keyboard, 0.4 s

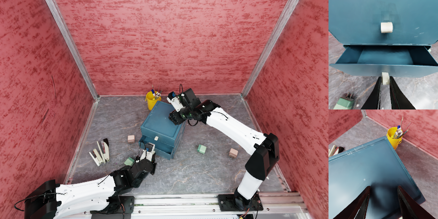R 52 645 507, -42 76 50, 76 -1 65, 54. L -63 766 345, 33 45 83, 93 1 -38, 14. Camera 880, 0 76 65, 100 0 0

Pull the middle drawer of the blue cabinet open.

L> a15 f1 s35 x14
